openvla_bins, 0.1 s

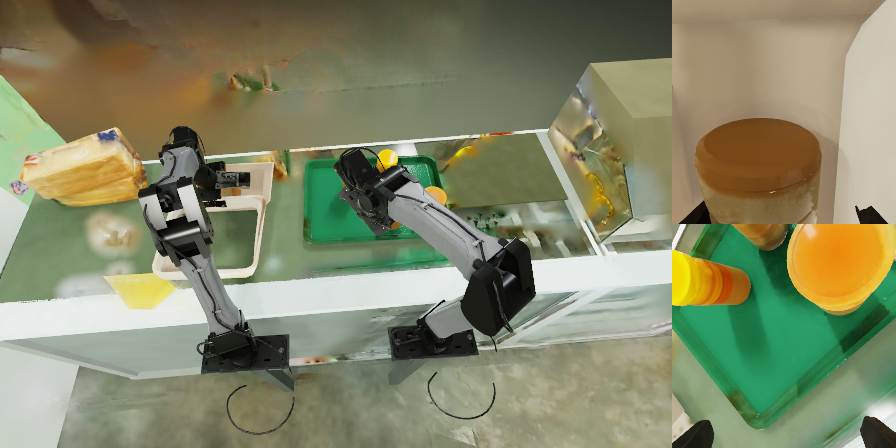R 75 -40 861, 2 3 100, 69 72 -4, 89. L -332 -95 1038, 16 24 96, 6 97 -25, 81. Camera 897, -2 -50 -86

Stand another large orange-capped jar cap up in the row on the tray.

120 133 123 137 123 131 247 129 129 133 128 128 128 222
